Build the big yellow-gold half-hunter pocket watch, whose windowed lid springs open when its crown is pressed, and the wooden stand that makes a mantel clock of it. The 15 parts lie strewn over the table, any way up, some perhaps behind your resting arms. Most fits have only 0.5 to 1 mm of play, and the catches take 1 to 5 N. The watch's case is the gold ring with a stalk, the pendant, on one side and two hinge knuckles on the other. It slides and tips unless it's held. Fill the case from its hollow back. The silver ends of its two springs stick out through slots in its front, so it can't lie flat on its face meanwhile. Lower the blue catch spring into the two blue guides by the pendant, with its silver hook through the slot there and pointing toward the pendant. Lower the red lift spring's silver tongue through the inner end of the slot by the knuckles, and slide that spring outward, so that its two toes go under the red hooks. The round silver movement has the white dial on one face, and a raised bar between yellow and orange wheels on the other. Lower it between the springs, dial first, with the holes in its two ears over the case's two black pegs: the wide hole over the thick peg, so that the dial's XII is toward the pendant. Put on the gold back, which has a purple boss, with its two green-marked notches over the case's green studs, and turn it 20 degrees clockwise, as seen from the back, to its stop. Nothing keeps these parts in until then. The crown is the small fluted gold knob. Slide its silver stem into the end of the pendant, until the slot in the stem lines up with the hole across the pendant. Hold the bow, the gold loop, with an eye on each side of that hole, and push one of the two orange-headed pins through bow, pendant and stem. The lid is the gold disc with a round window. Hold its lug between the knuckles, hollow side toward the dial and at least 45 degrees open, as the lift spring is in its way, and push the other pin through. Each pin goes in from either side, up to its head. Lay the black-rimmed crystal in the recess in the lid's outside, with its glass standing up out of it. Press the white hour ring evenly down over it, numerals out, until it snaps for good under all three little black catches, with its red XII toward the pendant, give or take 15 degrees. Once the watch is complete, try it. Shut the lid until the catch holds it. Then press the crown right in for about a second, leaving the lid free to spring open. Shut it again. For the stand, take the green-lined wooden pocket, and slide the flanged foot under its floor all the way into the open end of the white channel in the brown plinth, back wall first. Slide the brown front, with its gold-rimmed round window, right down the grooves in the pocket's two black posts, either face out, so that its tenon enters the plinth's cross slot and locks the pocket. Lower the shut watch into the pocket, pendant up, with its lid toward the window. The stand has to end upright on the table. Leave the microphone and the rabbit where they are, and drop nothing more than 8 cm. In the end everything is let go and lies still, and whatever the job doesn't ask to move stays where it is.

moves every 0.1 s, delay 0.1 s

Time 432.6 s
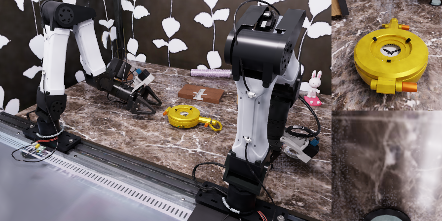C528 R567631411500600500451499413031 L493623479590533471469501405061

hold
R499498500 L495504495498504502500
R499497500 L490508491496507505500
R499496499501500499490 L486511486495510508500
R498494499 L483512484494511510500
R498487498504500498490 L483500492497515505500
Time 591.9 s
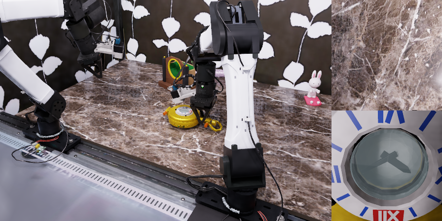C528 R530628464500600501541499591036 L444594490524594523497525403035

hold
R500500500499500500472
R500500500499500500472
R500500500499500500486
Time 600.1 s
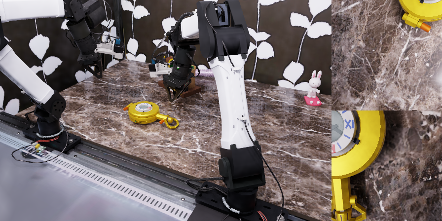C528 R506615481478596516551497586032 L444595489523595523496524403035

R505475525512497519500 L522505496498500504500
R507474526512498519500 L530504493498503504500
R506472526513497519500 L537505491497506505500
R509468530515498520500 L539505491497506506500
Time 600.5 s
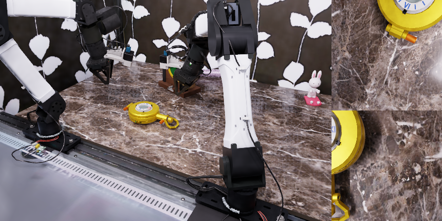C528 R512611486465591522552499585032 L451600486517597516489518402035

R510465533516498521500 L539505491497506507500
R507464532516498520500 L536504491498505506500
R508464534516498520500 L535505490498506507500
R509467534516497521500 L535506489498506509500
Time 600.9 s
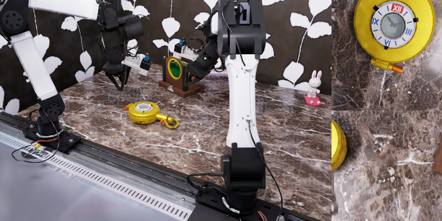C528 R520605493452582532555499584032 L464604481509599510476512404035

R508472531514497520500 L532505490498506509500
R511477532513497520500 L531507488498506511500
R513481533512498521500 L530508487499507512500
R509483530511497519500 L526506487499507511500
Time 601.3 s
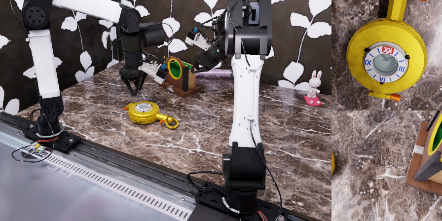C528 R526596501441569542556498582032 L476607478501600507466507406035

R512480531512498520500 L526508487500507513500
R514477532513498521500 L525507487500508515500
R512477530512498519500 L523506488500507514500
R514482528511498517500 L516505490500505510500
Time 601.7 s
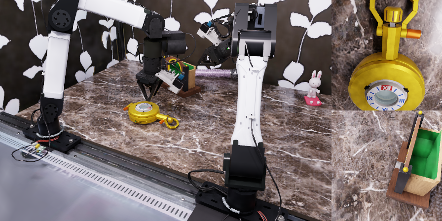C528 R533591509433555549558498581032 L488611473492599507456503410035

R511486524509498515500 L505503494500502507500
R509489522508498513500 L503500497501501505500
R505493516506498510500 L502499498501500504500
R504495515505498509500 L503500497500500504500
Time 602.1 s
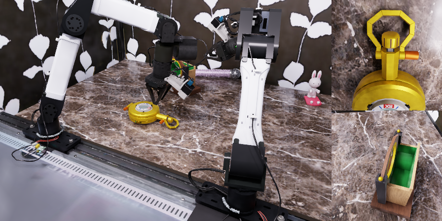C528 R539587515428544554559498580032 L493613472488599507452501412035

R504495514505498508500 L502501497500500504500
R505496514505498508500 L502501498500500503500
R506497513504498508500 L502501497500500503500
R505498512504498507500 L502500497
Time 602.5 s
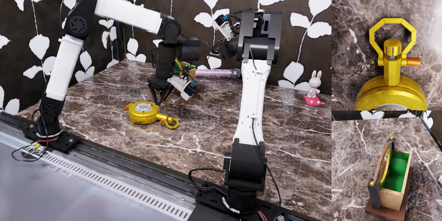C528 R541585517427540556560499580032 L495613471488599508451501413035

R505498512504498507500 L503500498
R504498511504498507500 L502501498
R503499511504498506500 L500501498500500503500
R501500509504498505500 L499500498500500503500
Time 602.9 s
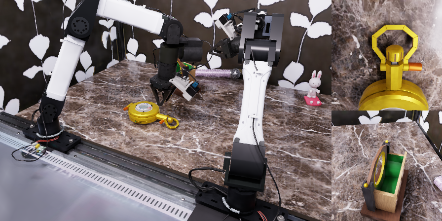C528 R543584519426536557561499580032 L497613471488599508451501413035

R499501507503498504500 L498499498500500503500
R498501506503498504500 L498499498500500503500
R498502506502498504500 L498500498500500503500
R498503505502498504500 L497500498500500503500
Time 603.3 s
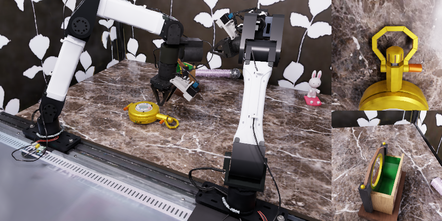C528 R544584520426535558561499579032 L497613471488599508451501413035

R498504504501498503500 L497500498500499503500
R498503503 L497500499
R499500502 L498499500
R499497501
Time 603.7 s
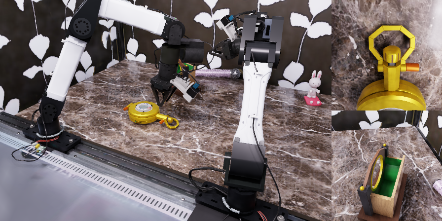C528 R543586521424532557560500580032 L497613470486599508451500413035

R499496500
R499497500
hold
hold
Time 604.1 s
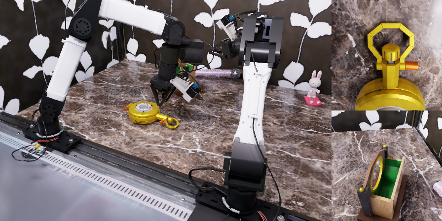C528 R543585522424531557560500580032 L496613470485599508451499413035

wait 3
L503504502500500498500
L505507503501500497500
L503513503
L499518504
L495521503499500500500
L496519503
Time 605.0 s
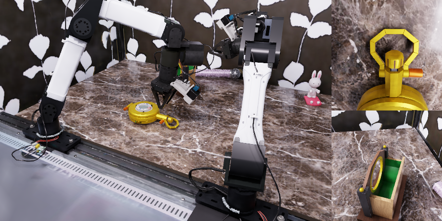C528 R543585522424531557560500580032 L497616470486599508451501413035

L497517502
L496517503499500500500
L497515503
L498514503
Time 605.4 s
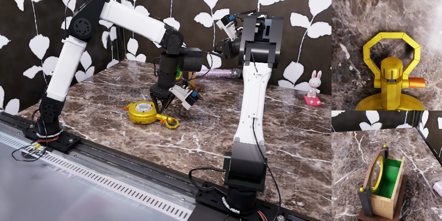C528 R543585521424532556560500580032 L496621470486599508451501413035

L497515503
L496516503
L495515503
L494515503500501502500
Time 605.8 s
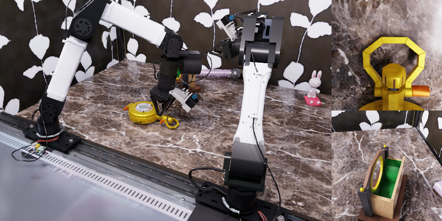C528 R543585521424532556560500580032 L496623470487599508452501412035

L494515502
L495512502
L495509502
L496507502
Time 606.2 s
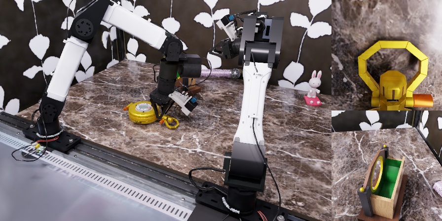C528 R543585521424532556560500580032 L495626470486599508452500412035

L495506502
L495506502
L495506502
L496504502
